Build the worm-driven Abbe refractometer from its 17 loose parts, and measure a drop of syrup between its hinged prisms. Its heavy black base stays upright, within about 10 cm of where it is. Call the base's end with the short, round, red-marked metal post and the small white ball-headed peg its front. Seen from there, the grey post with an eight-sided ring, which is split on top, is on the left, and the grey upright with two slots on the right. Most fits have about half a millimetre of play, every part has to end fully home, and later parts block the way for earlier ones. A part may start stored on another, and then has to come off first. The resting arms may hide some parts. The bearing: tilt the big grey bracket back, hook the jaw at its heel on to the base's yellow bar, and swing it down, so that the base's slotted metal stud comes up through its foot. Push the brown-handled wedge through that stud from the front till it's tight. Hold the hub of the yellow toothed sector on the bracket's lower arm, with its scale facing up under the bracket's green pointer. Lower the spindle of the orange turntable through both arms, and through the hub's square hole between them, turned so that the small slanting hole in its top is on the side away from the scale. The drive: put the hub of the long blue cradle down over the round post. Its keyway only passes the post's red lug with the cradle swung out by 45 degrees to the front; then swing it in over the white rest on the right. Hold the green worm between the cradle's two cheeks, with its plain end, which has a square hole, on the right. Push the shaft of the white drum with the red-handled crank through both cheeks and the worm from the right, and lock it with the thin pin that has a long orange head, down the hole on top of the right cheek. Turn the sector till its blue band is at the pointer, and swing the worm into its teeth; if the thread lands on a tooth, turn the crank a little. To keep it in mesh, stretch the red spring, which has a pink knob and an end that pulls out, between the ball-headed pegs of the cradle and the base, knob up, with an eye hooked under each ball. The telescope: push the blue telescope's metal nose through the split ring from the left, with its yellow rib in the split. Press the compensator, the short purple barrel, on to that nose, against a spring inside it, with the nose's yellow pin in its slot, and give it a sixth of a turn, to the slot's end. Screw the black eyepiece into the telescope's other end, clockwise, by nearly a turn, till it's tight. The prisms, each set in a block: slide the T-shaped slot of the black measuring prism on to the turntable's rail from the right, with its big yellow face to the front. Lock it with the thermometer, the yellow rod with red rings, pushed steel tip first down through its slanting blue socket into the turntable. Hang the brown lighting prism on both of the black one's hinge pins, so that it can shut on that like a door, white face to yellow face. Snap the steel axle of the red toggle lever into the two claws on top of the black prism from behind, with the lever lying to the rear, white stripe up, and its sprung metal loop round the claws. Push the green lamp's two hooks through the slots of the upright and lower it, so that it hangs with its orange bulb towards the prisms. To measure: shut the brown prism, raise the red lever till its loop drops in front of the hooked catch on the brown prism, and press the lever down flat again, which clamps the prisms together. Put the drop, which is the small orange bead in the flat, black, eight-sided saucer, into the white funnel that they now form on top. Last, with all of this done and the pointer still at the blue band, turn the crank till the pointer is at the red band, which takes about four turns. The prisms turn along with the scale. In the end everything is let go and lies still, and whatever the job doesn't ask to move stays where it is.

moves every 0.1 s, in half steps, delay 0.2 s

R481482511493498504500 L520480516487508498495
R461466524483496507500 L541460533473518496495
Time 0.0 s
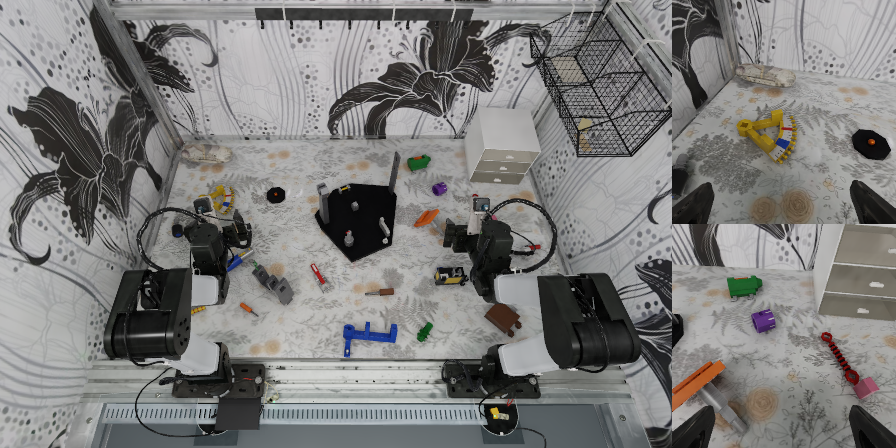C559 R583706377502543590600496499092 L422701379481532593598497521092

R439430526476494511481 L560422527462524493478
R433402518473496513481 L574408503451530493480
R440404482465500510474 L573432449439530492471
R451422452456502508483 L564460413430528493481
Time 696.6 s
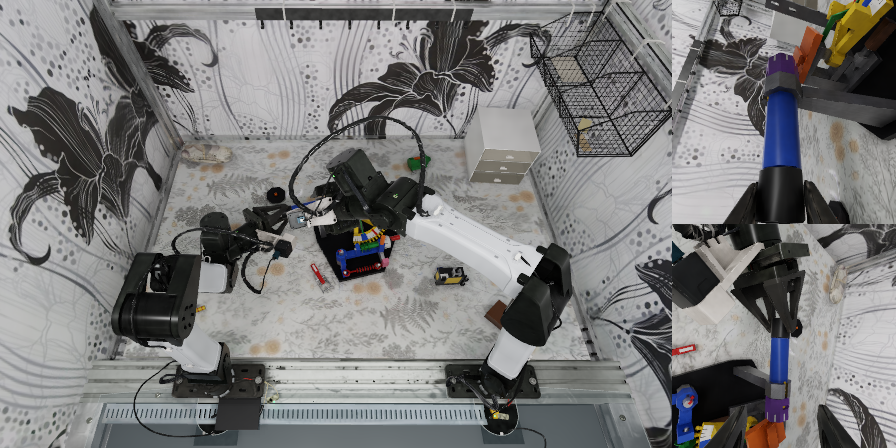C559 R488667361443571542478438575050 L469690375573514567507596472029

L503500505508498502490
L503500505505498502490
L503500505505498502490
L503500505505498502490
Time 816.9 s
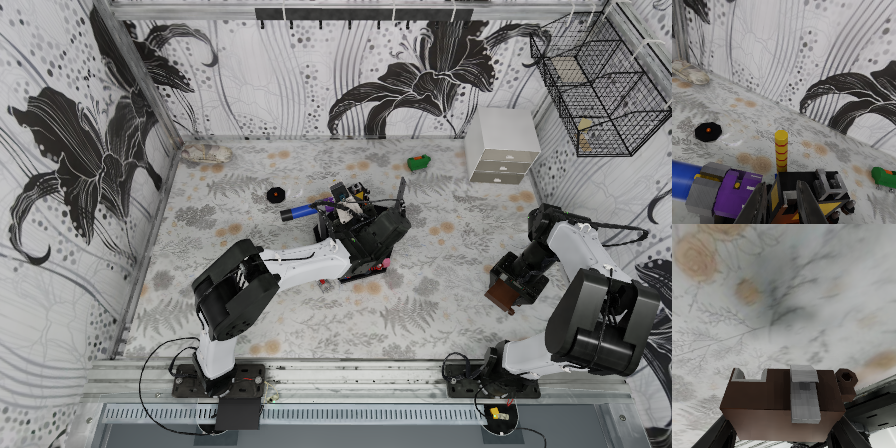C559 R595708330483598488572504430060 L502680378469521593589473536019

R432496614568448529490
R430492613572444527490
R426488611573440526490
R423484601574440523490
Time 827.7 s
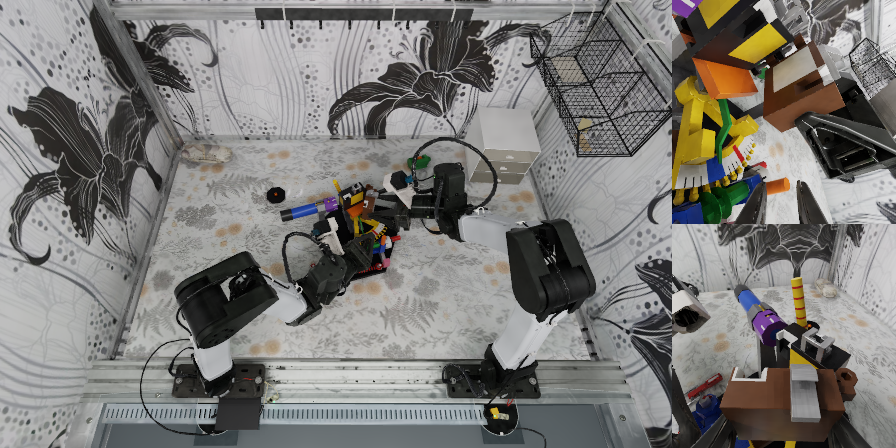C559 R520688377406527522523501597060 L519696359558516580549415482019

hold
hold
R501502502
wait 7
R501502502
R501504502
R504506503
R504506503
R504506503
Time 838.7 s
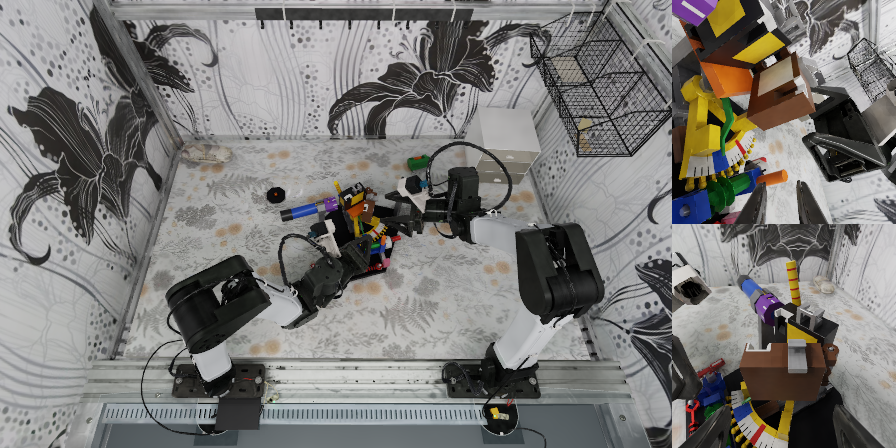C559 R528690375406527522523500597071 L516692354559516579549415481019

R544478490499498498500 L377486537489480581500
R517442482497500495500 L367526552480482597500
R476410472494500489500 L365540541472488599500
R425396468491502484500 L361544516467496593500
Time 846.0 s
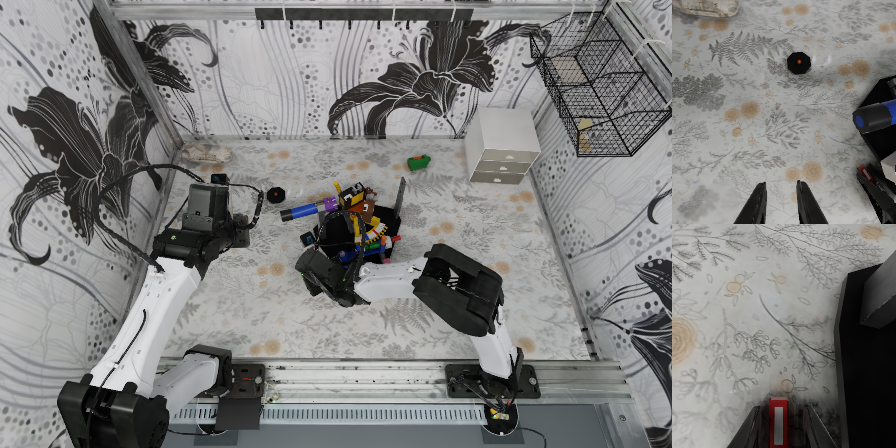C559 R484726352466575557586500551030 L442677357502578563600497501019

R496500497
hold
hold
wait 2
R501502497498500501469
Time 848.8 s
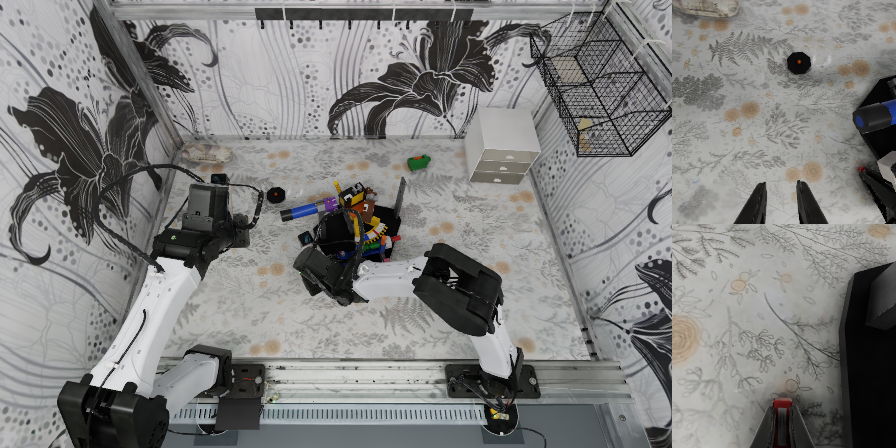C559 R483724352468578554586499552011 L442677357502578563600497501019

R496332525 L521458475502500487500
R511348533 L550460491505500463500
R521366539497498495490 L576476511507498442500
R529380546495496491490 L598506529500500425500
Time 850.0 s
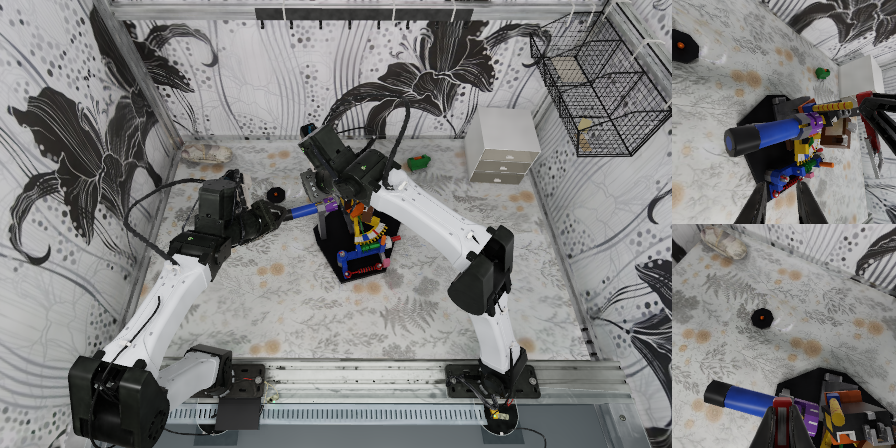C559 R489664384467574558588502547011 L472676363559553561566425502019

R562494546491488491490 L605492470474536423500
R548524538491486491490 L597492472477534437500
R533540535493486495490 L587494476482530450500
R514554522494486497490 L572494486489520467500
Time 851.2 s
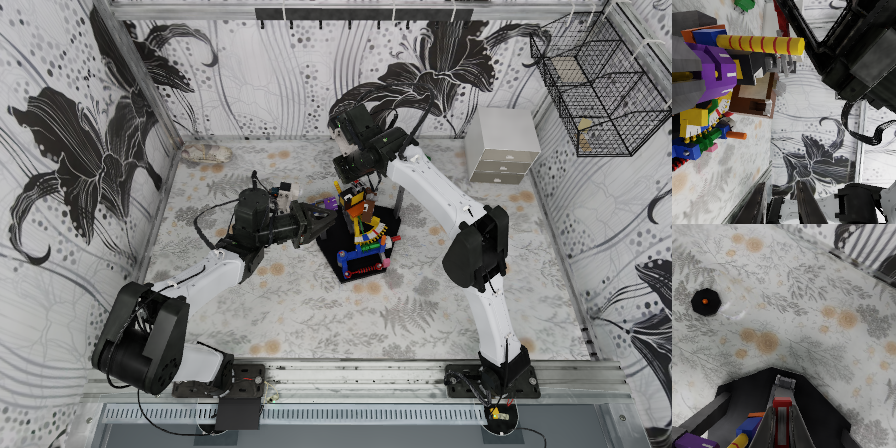C559 R505681400473583550587499549011 L498676361590524537523403507019

R494450497512494509490 L504514500
R493454495509494509490 L504514500
R494454494509494509490 L504514500
R494454494509494509490 L504514498
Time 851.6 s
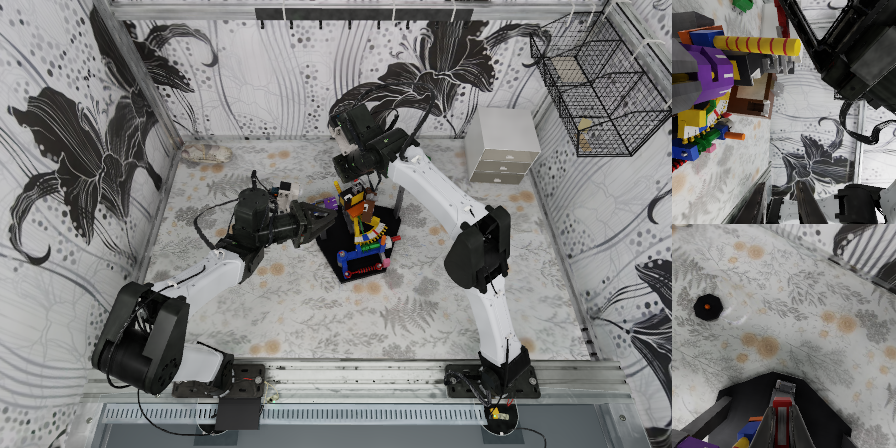C559 R504680400472581551587499549011 L498676361590523537522403507019

R494454494509494509490 L504514498
R494454494509494509490 L504512498
R494454494509494509490 L504512498
R495460496508496507490 L505514497
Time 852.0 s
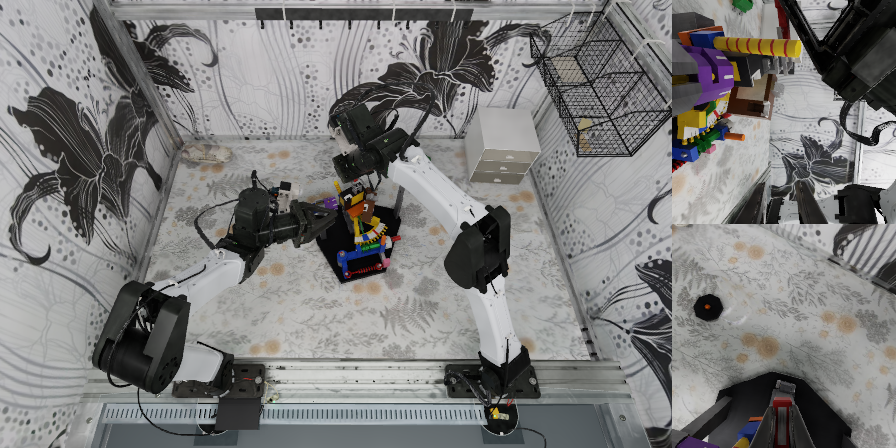C559 R504679400472581551587499550011 L498676361590523537522403507019

R496474497506496506490 L505514497
R497494499 L503512496
R497508499 L503512496
R497512499 L503512496
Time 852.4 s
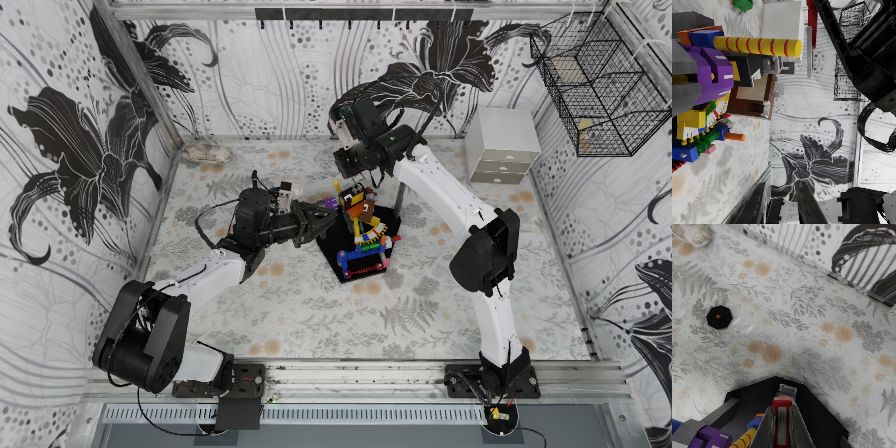C559 R504673399467577554586501551011 L498676361590523537522403507019

R498510501 L503512496
R500510500 L503512496
R500510500 L503512496
R500510500 L501512497
R498508501 L501512497
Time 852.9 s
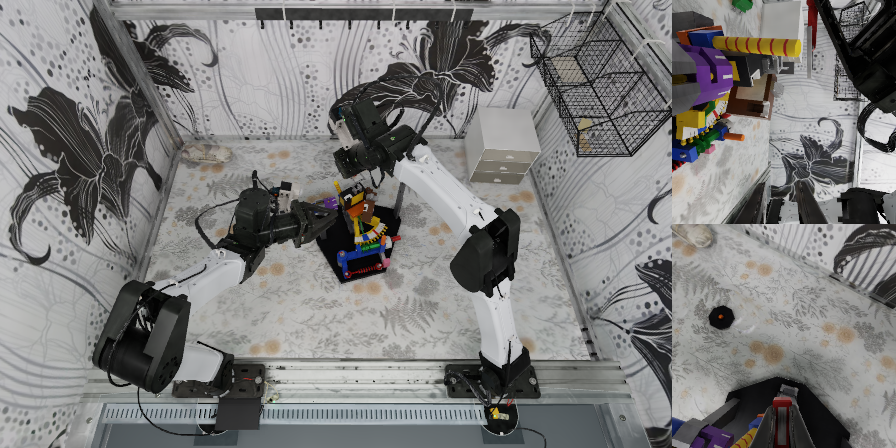C559 R503673399467578554586501552011 L499676361590523537522403507019

R500508500 L499508498
R500508500 L499506498
R500508500 L499504498
R498508501 L499504498
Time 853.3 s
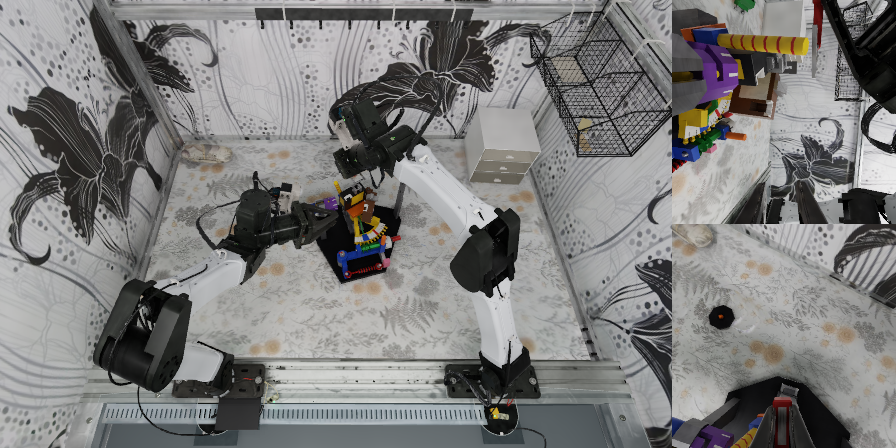C559 R503673399467578554586501552011 L498677361590523537522403508019

R498508501 L499504498
R498508501 L499504498
R498506501 L501506497
R500506500 L500504500
R501506502 L500502500
R501508502
R500506500
R498516501
R500522500502500499490
R499524498
R500510500
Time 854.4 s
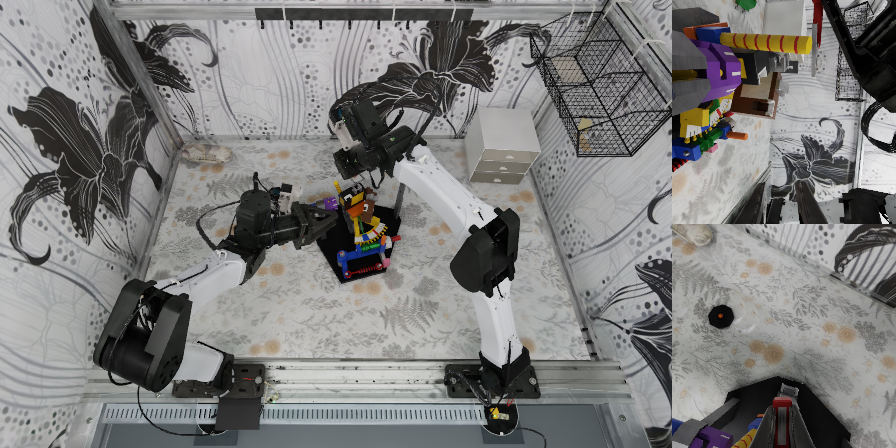C559 R503676399467578553586501552011 L498677361590524537522403508019

R497496504507500505490
R497496504507500505490
R499502503507500505490
R496502505506500503490
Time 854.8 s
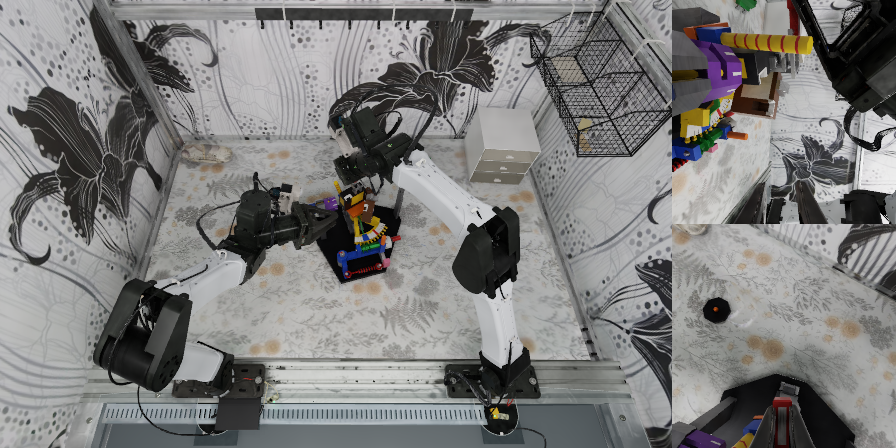C559 R504679398467578553586501552011 L498677361590524537522403508019

R496500505
R496494505
R497494504
R499496503
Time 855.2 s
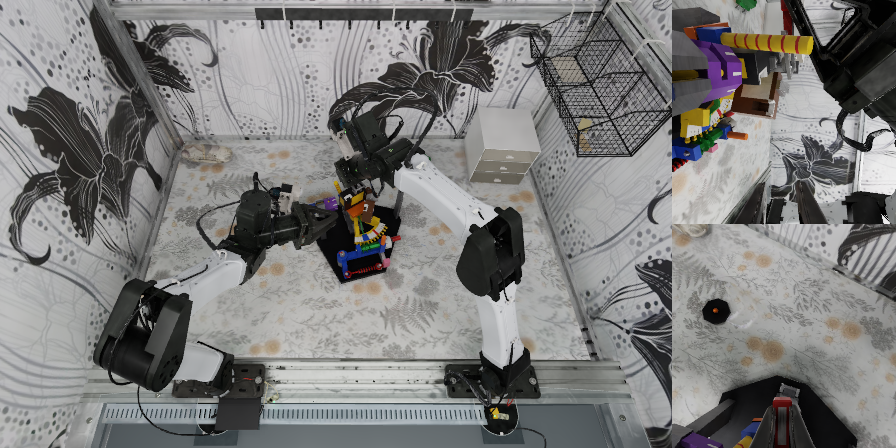C559 R504680399466577554585501552011 L498677361590524537522403508019

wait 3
R499498498
R495496496503500501490
R495496496
R495496496
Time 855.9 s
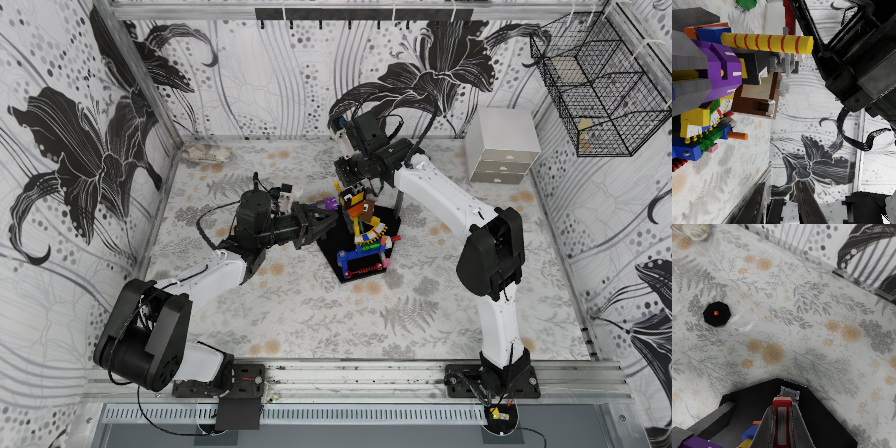C559 R504680399466576555585501552011 L498677361590524537522403508019

R494498497
R494500497
R496500497
hold
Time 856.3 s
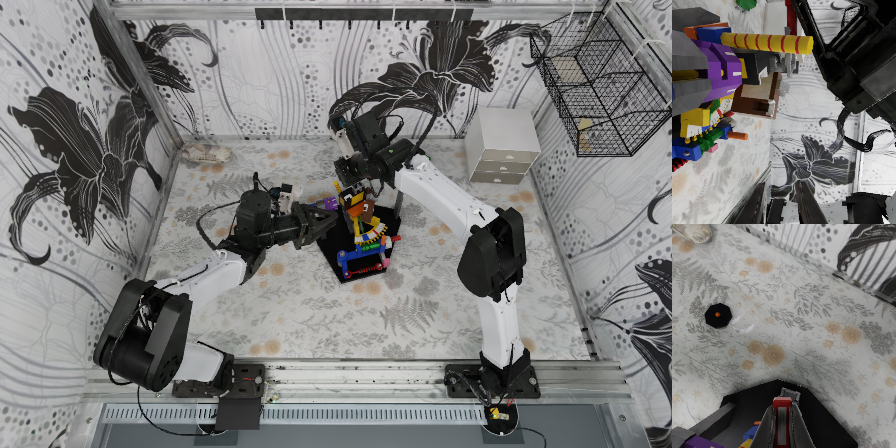C559 R503679399465576555585501552011 L498677361590524537522403508019

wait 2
R503500501
R506502503
R506502503
R505502502
R505500502
R506500503
R506500503
R506500503
R505500502
R505500502
R505500502
R506500503
R506500503
R504500503
R498498496503496501490
R495496491507492501490
R496496493507492501490
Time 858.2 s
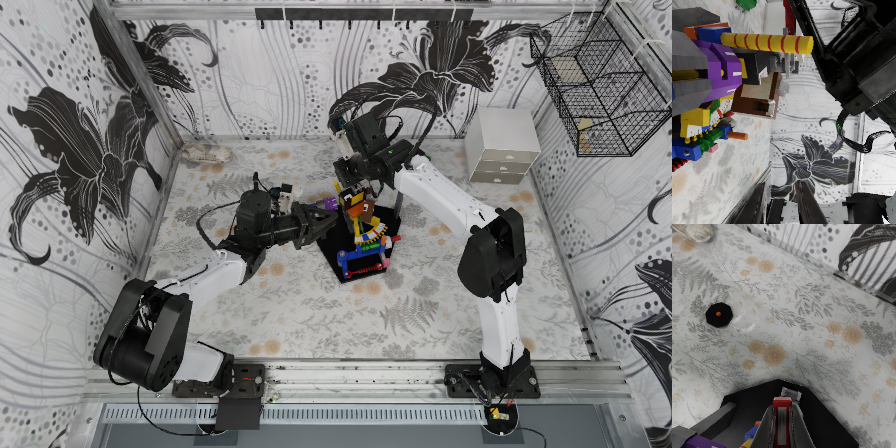C559 R503679399465576555585501553011 L498677361590524537522403508019

R496492497507494501490
R494492501505496502490
R496498500
R496500500
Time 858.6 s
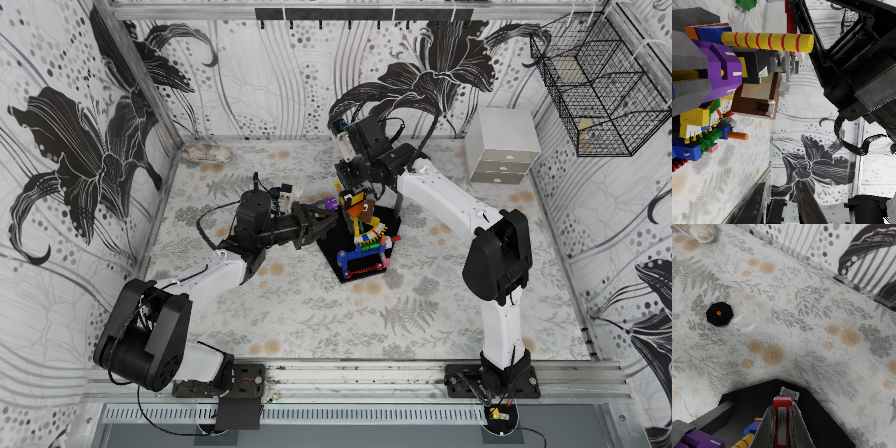C559 R504679398464574557584499555011 L498677361590524537522403508019

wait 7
R497504499
R497508499
R499510498
R499514498
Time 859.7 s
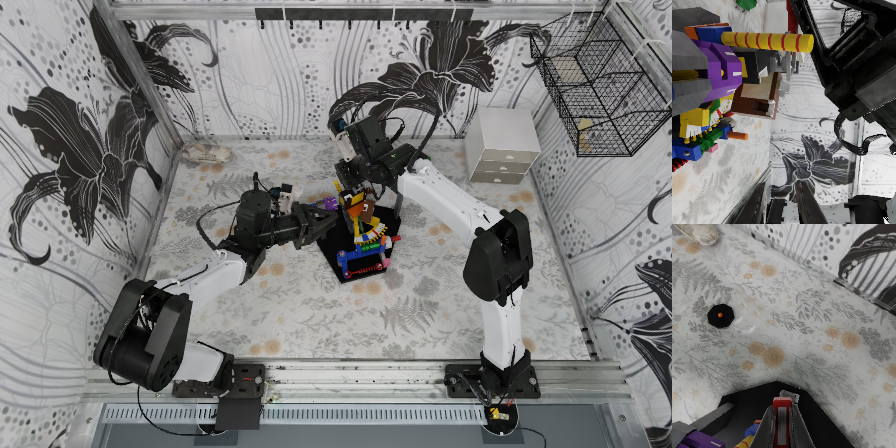C559 R503678398463573557583499555011 L498677361590524537522403508019

R501516497
R501514497
R501514497
R499510498
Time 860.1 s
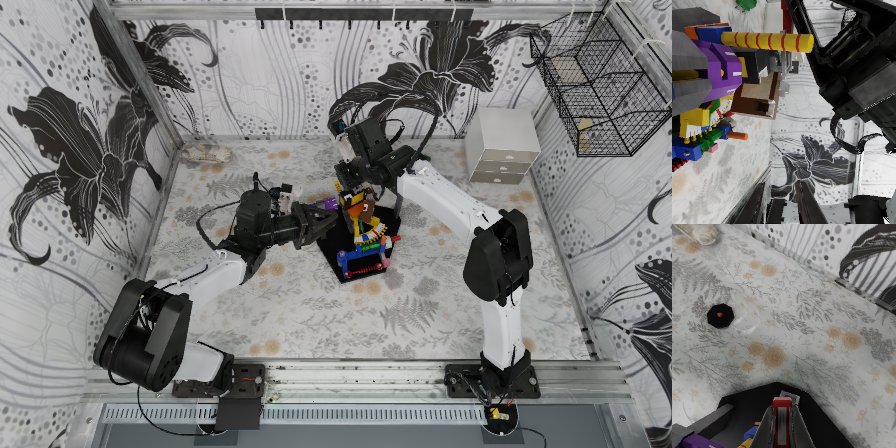C559 R503680398463573557583499555011 L498677361590524537522403508019

R499506498
R499504498
R501504497
R501504497
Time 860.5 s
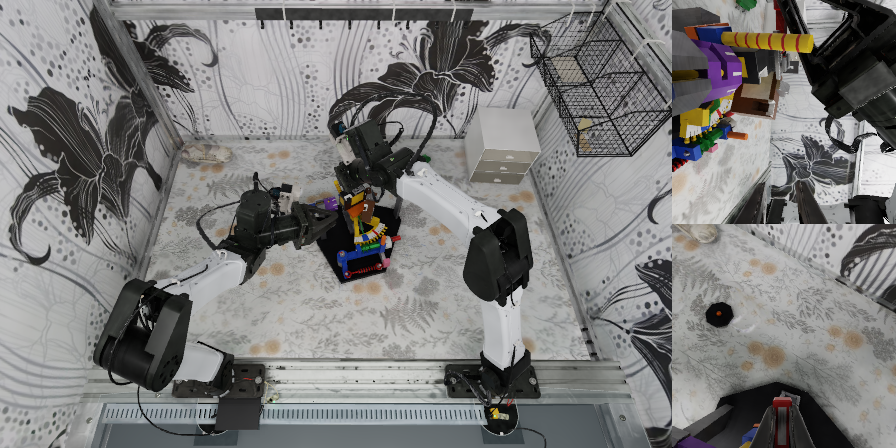C559 R503681398463573557583499555011 L498677361590524537522403508019

R501504497
R501504497
R501504497
R501504497
R501504497
R501502497
R502502499
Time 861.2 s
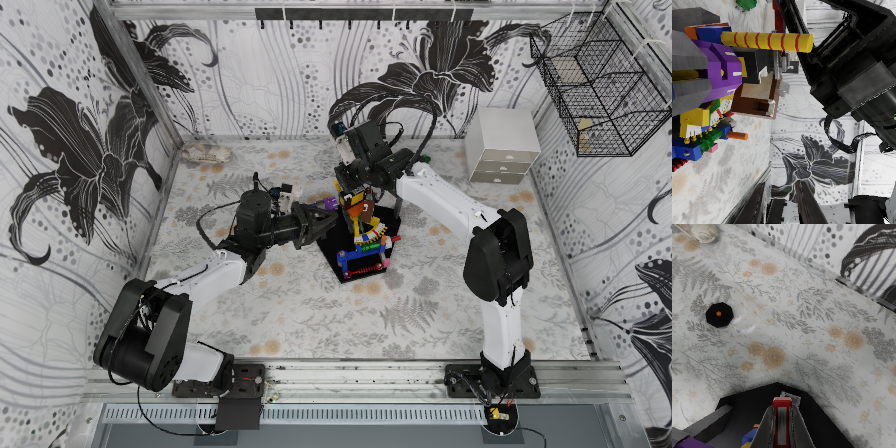C559 R503681398463573558583499555011 L498677361590524537522403508019

R501504497
R502504499
R502504499
R501504497
R504504498
R505504497497502499490
R506504494
R508504493
R508504493
R508504493498504496490
R506504494
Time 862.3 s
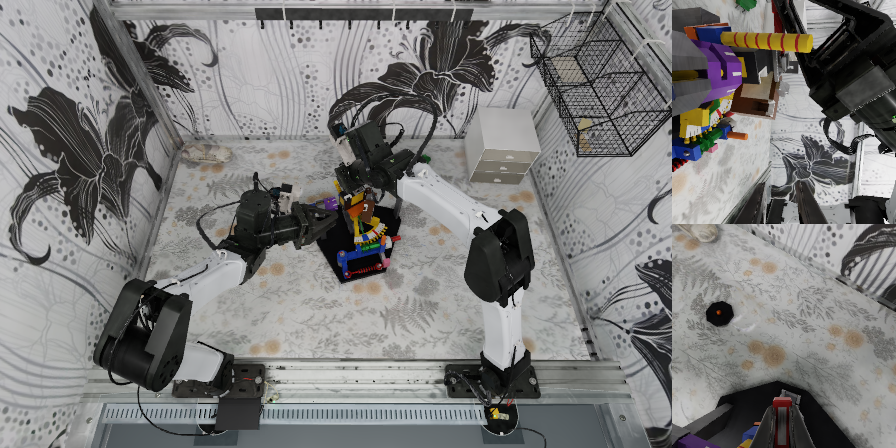C559 R503682397463573557583499555011 L499677361590524537522403508019

R505504497
R505504497
R505504497
R505504497
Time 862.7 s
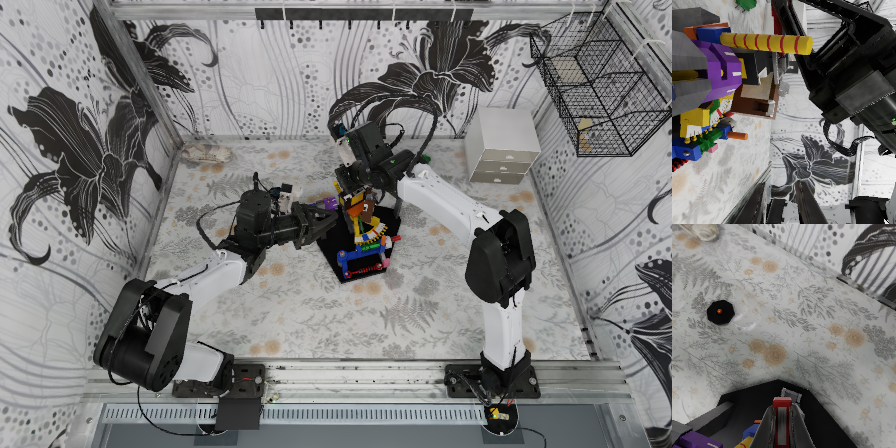C559 R503682397463573557583499556011 L499677361590524537522403508019

R505504497
R506504499
R505504497
R505504497
R505504497
R505504497
R505504497
R505504497
R504504498
R504504498
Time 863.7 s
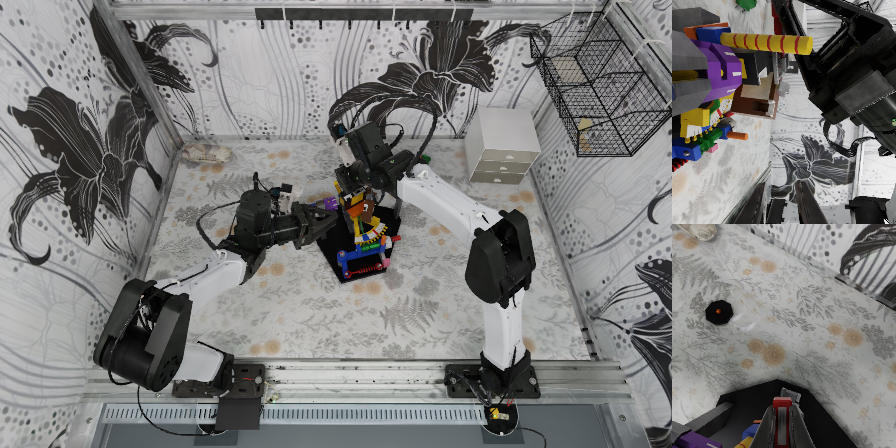C559 R503682397464573558584498555011 L499677361590524537522403508019

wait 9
R503502494498498501490
R504502491
R507504487
R507504487500496500490
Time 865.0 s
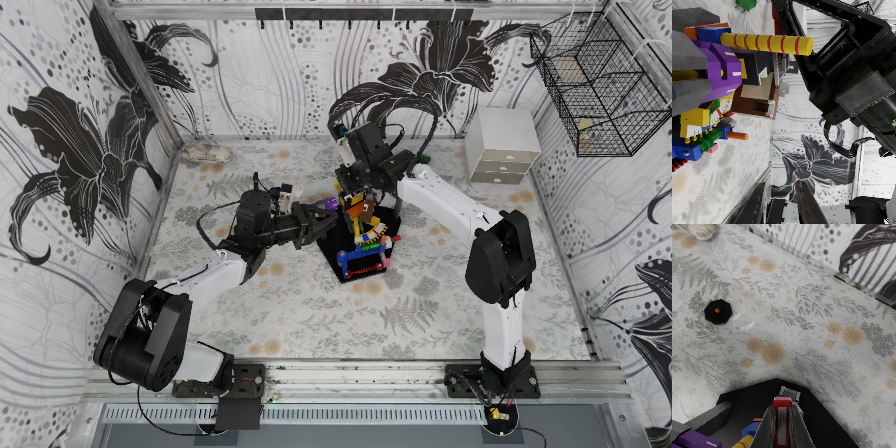C559 R504681396464573558584498554011 L499677361590524537522403508019

R509506484
R512506480
R510508481496496497490
R510508481494496497490
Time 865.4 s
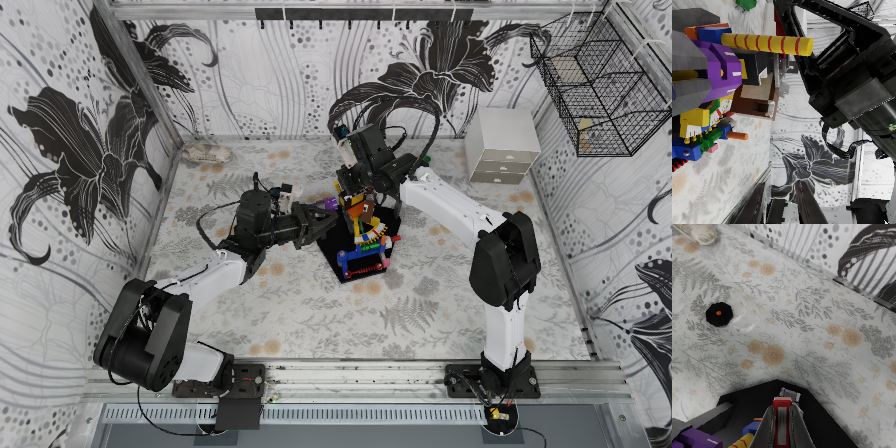C559 R504681396463571560584498554011 L499677361590524537522403508019

R508508485494496497490
R506508485494496497490
R505508488495496496490
R506508490495496496490
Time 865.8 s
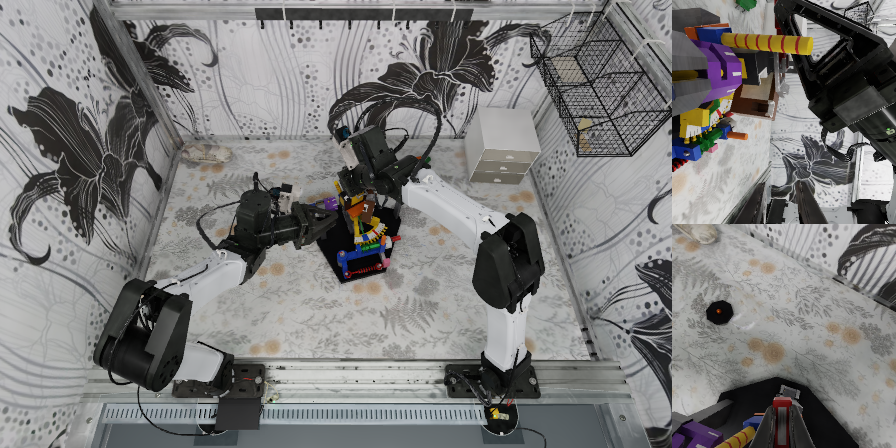C559 R505681395463572559584498554011 L499677361590524537522403508019

R506508490495496496490
R505508488495496496490
R505508488495496496490
R505508488495496496490
R505508488495496496490
R505508488495496496490
R505506488495496496490
R506508490495496496490
R504506491
R505506493
R505506493
R505506493
R505506493
R505506493
R505506493
R505506493
R505506493
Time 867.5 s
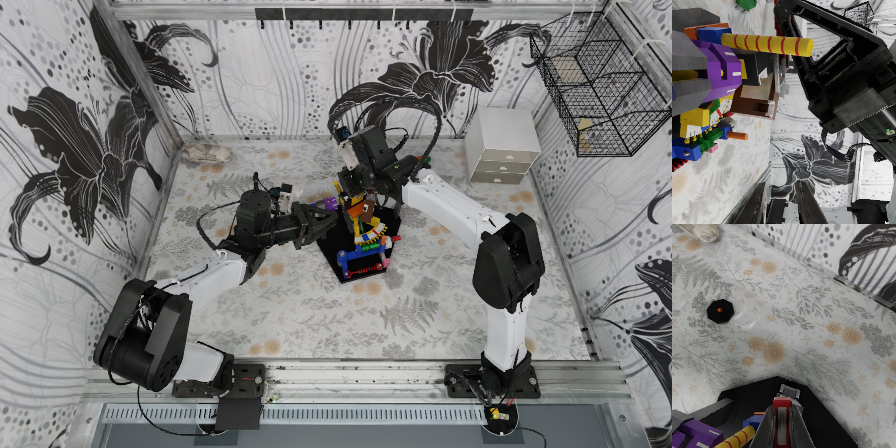C559 R505681395463572559583498555011 L499677361590524537522403508019

R505504493
R503502496499500498490
R501500502500500500490
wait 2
R501500502500500500514
R500500500500500500511
R501500502500500500509
R490488515507502505500
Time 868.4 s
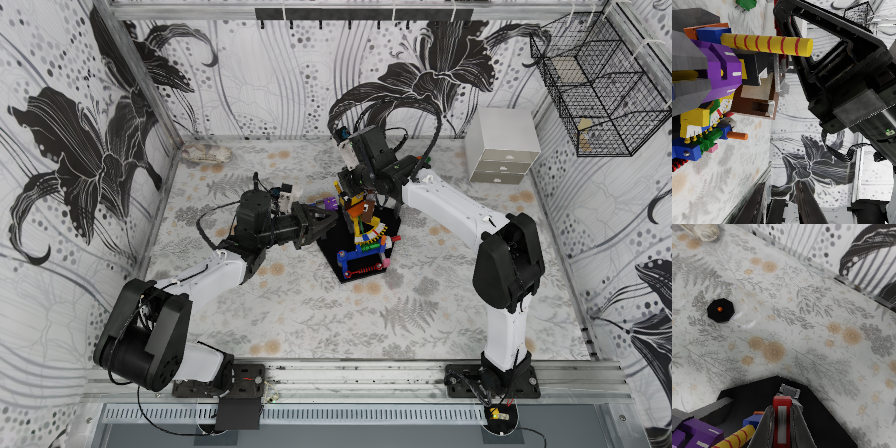C559 R506683393465575556583497556022 L499677361590524537522403508019

R487490518508502507500
R486490521508502507500
R486490521508502507500
R486490521508502507500
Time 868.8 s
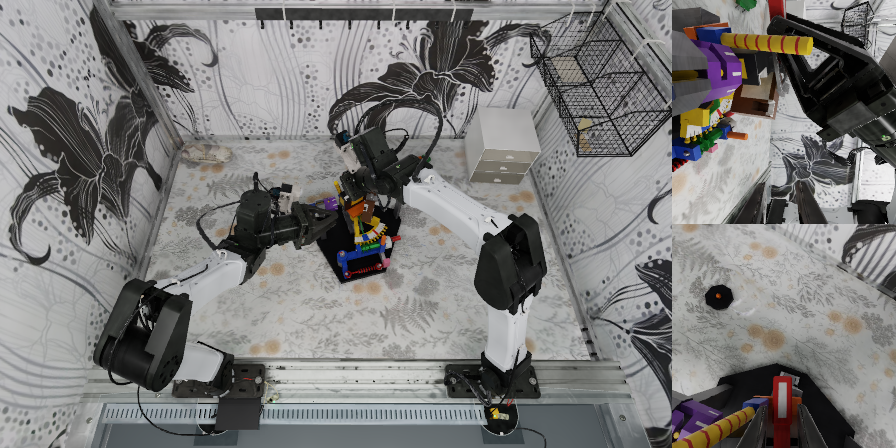C559 R507683392465575555582497557022 L499677361590524537522403508019

R492478511508502507500
R500466500508502507500
R506456490508502507500
R509446484509502509500
R502454495509502509500
R492468507509502509500
R487484514509502509500
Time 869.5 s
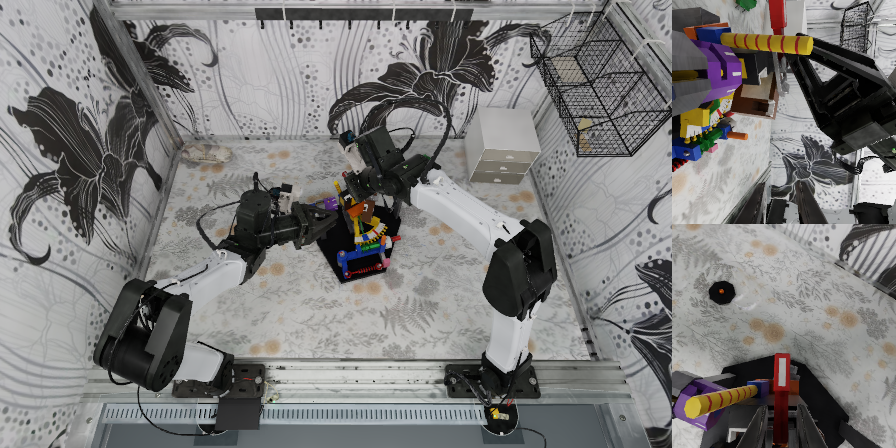C559 R510677388465576555582497557022 L499677361590524537522403508019

R484490518509502509500
R483488518509502509500
R482484521510502510500
R482482521512502509500
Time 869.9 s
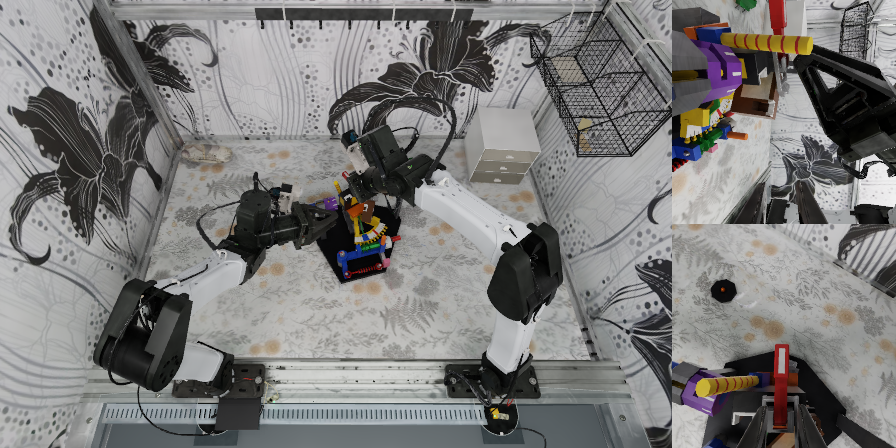C559 R510677387465576555582497557022 L499677361590524537522403508019

R482482521512502509500
R482482521512502509500
R482482521512502509500
R482482521510502510500
R482482521510502510500
R483484518509502509500
R484486518509502509500
R484486518509502509500
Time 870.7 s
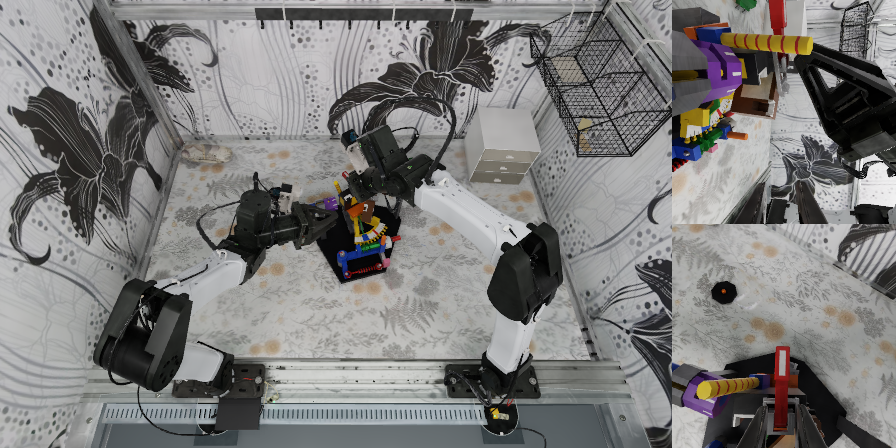C559 R510677387465576555582497557022 L499677361590524537522403508019

R484486518509502509500
R486488517508502507500
R486488517508502507500
R488488516507502508500
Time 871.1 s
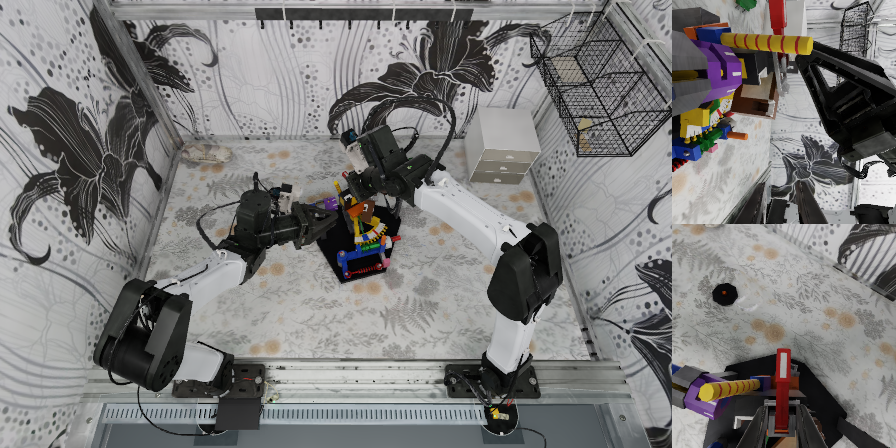C559 R510677388464575556582497557022 L499677361590524537522403508019

R496470502507502508500
R506450485507502508500
R539444467506490506500
R566448455503480505500
R584492457501462506489
R588534473502452508489
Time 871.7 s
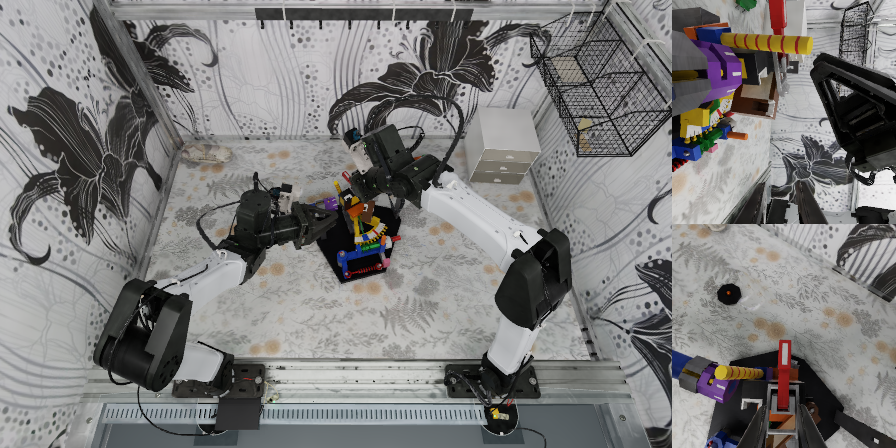C559 R514671382461574555580497560022 L499677361590524537522403508019

R569568476504444511490
R541570480511440517495
R516552482521442523491
R500532487528446526495
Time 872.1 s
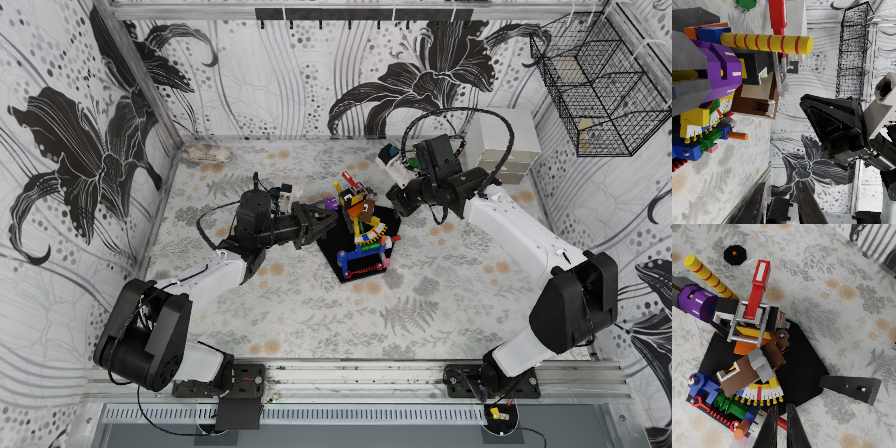C559 R533683375452577542568503573005 L499677361590524537522403508019

R478516498530456527500
R463510507530464522500
R452502517527474520500
R454498525522484515500
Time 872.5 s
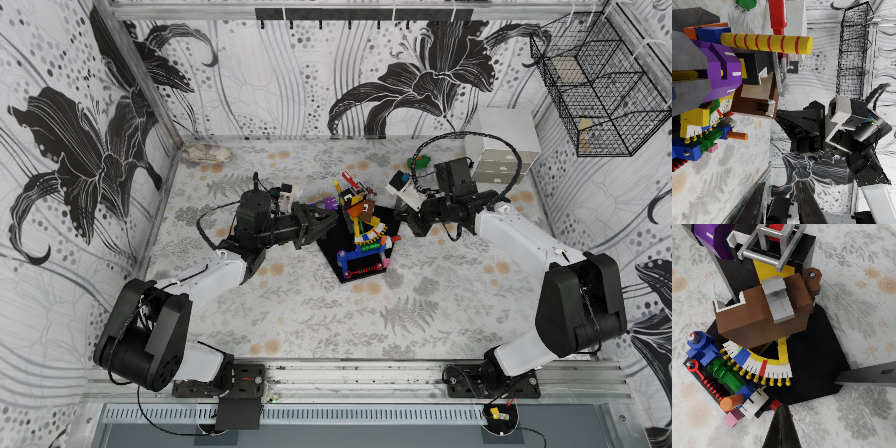C559 R534692370438571534551504586000 L499677361590524537522403508019

R454500525516490512500
R458506523509494509500
R471510518504496507500
R482510517501498506500
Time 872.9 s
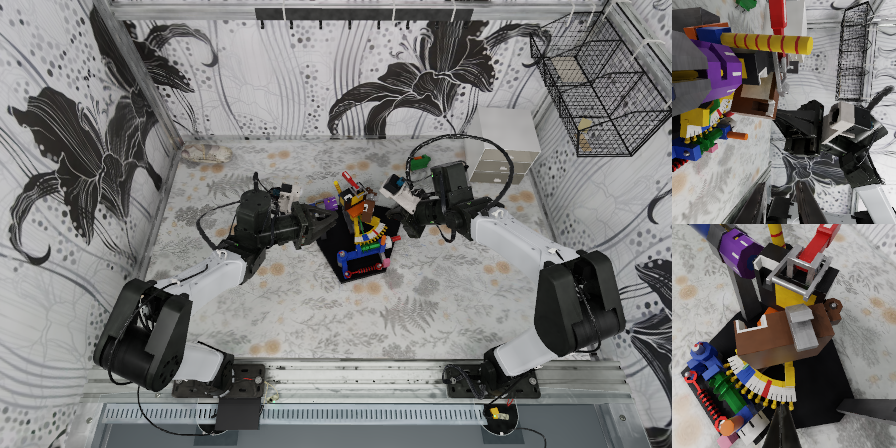C559 R529691372433565535546498589000 L499677361590524537522403508019

R489506517
R489506517
R491506516
R491506516
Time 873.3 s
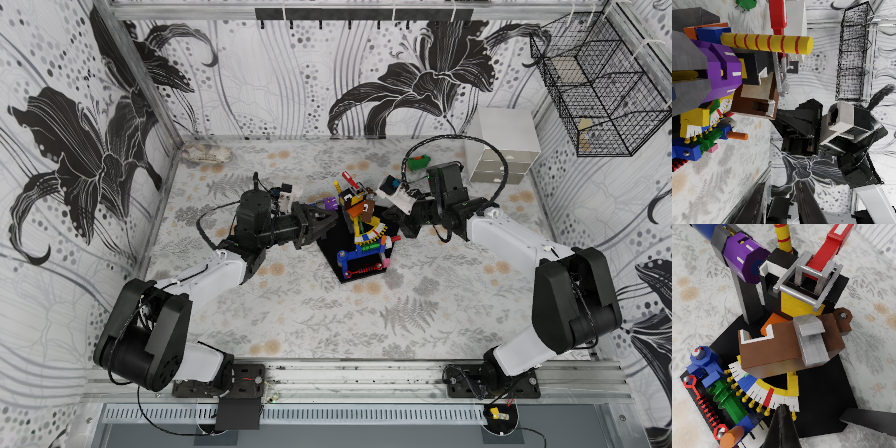C559 R528692372433565535545498589000 L499677361590524537522403508019

R491504516
R490504515
R491504516
R491504516
R491504516
R490504515
R491504516
R492502514
R491498512
R492498511
R492498511
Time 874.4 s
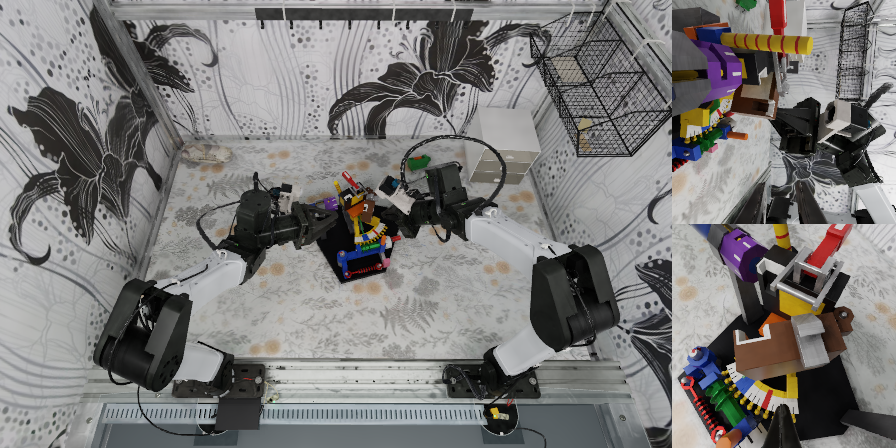C559 R528693372433565535545499589000 L499677361590524537522403508019

R492498511
R492500511
R492500511
R492500511
R492500511
R492500511
R494498510
R495494507
R497490506
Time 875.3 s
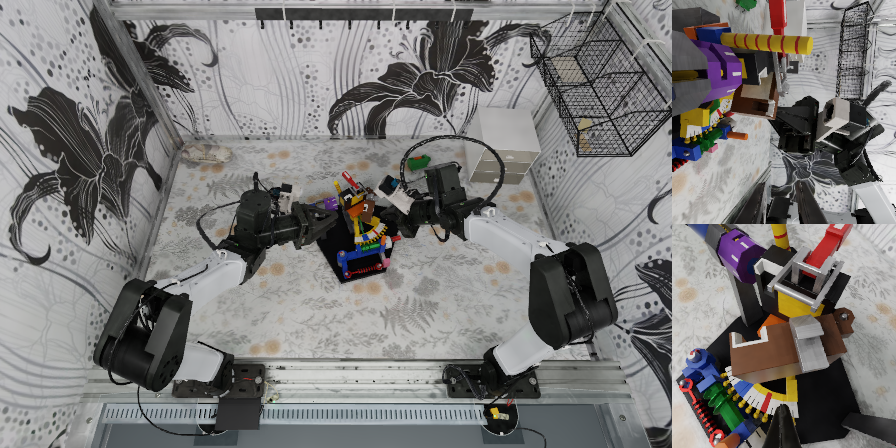C559 R527694373432565534545500589000 L499677361590524537522403508019

R497492506
R497492506
R498492505
R498492505
R498492505
R498492505
R498492505
R481492508
R466492509503502501500
R453494505503508501500
